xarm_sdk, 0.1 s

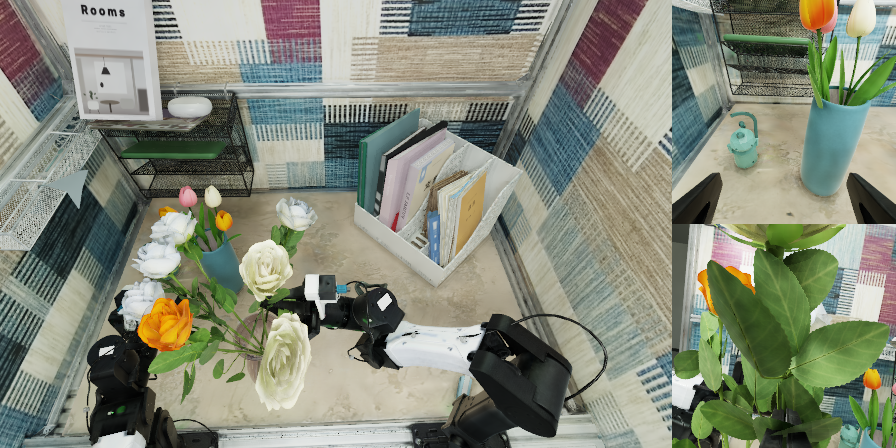R 169 71 345, 0 92 39, 99 -5 12, 5. L 265 324 197, 100 1 -10, 1 -100 1, 92. Camera -109 -34 886, 63 -3 -78, -4 -100 0
right.set_servo_cartesian([168.8, 71.4, 345.3, 16.9, -66.1, -108.2])
right.set_gripper_position(41)
left.set_servo_cartesian([265.4, 324.3, 196.6, 176.6, -84.5, 4.1])
left.set_gripper_position(850)

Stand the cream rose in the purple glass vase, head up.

right.set_servo_cartesian([170.0, 74.1, 334.0, 14.6, -67.0, -105.6])
right.set_gripper_position(0)
left.set_servo_cartesian([265.4, 324.2, 196.8, 176.6, -84.5, 4.1])
